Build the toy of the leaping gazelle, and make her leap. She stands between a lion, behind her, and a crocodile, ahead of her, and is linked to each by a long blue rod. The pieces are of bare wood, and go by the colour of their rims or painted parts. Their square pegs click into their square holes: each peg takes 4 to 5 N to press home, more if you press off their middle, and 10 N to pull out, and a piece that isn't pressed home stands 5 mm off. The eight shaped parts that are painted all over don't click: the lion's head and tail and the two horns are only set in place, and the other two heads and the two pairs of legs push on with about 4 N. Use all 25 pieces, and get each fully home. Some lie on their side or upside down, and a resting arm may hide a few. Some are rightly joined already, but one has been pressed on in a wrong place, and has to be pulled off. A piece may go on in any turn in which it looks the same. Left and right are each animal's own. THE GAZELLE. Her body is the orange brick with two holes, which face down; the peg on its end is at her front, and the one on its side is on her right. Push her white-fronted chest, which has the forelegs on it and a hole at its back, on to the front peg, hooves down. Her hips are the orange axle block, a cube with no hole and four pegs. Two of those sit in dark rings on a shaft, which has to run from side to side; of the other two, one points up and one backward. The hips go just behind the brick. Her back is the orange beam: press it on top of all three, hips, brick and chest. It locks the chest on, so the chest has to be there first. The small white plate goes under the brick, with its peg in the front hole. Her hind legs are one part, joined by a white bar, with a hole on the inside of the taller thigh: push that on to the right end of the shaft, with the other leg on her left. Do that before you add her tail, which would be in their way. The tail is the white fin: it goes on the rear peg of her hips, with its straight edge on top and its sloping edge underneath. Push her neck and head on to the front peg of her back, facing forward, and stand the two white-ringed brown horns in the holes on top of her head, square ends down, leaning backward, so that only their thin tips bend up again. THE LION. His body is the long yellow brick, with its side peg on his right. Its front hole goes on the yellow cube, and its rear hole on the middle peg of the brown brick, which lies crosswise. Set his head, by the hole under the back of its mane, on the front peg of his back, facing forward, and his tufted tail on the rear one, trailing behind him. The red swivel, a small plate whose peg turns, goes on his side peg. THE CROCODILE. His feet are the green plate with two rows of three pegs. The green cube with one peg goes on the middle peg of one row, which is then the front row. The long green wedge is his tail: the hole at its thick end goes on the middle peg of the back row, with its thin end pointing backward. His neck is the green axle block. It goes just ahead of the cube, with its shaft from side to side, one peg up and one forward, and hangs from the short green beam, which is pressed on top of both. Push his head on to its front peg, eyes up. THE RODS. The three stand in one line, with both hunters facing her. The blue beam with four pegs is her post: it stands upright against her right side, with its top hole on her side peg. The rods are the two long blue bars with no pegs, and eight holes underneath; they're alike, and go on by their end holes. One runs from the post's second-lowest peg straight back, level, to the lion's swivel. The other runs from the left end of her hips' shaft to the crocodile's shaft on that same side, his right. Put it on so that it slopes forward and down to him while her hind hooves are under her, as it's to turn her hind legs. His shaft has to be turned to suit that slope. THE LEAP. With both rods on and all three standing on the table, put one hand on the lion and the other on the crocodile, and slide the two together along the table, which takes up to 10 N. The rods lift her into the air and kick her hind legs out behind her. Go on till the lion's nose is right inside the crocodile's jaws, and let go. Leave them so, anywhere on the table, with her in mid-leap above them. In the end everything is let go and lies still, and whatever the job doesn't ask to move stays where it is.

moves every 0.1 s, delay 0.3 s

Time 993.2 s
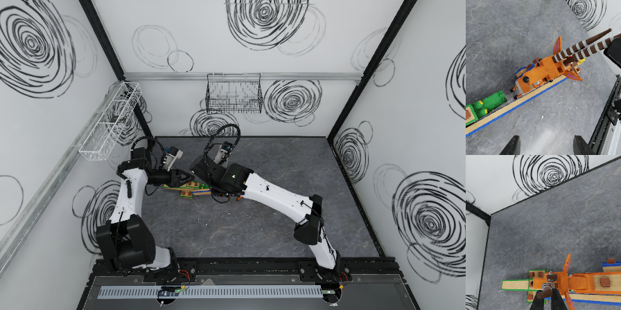C550 R481652365481555581590542492006 L459664358580550532559443443042

R498503501 L499497499503499499500
R498503501 L499497499503499499500
R498503501 L499497498
R498503501 L499497498
R498504501 L499497498
R499504501 L500497498
R499504501 L500497498
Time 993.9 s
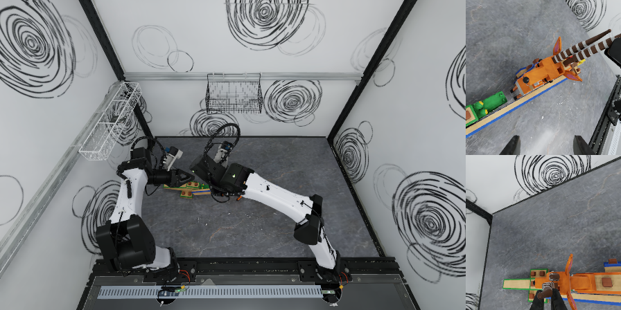C550 R481652365481555581590543492006 L459664358580550533559443443042

R499504501 L500498498
R499505501 L500497498
R499504501 L500497498
R499504501 L500498498
R497505498499499498494 L500498498
R496505496 L500498498
R495505494499498497494 L500498498
R496510495499498496494 L500497498
R497513497499499495494 L499497499
R497514497498499495494 L499498500
R497514497498499496494
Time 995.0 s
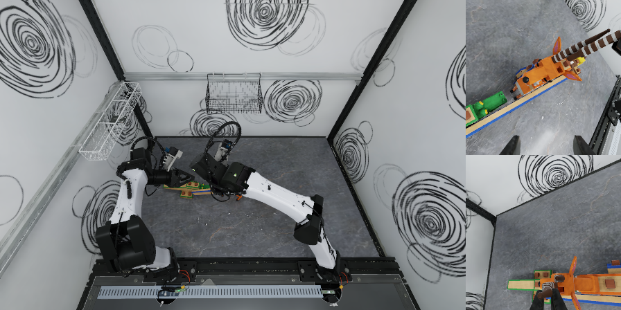C550 R481649365479554582589545493006 L459663357580549533559443442042

R498513496498499496494
R498512496499499496494
R498513496499499496494
R498512496499499496494
